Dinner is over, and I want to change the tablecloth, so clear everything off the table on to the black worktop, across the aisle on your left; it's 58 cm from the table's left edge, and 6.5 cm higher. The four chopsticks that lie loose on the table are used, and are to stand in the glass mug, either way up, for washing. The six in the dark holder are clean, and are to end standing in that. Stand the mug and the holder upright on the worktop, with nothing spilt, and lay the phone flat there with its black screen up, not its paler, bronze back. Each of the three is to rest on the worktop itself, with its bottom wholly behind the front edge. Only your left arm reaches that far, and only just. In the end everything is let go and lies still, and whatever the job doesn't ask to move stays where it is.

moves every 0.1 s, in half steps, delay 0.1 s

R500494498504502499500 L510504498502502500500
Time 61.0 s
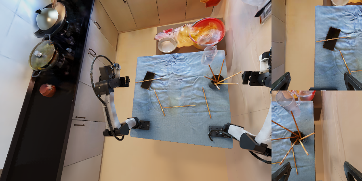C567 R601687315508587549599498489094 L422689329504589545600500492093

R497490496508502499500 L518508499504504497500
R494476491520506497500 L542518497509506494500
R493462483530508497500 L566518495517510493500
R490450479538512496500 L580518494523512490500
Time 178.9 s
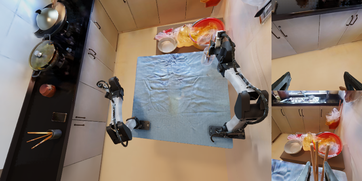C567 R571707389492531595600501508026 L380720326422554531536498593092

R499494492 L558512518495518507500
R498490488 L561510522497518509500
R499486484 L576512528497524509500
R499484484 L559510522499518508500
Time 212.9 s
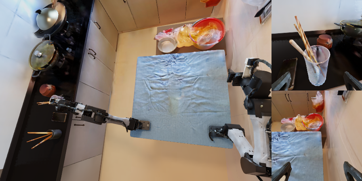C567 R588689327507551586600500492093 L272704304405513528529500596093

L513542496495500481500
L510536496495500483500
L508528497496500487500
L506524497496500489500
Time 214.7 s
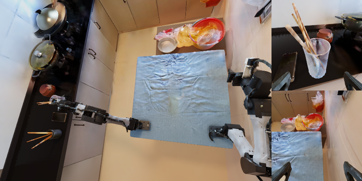C567 R588689327507551586600500492093 L274708303406520528528500596093

done
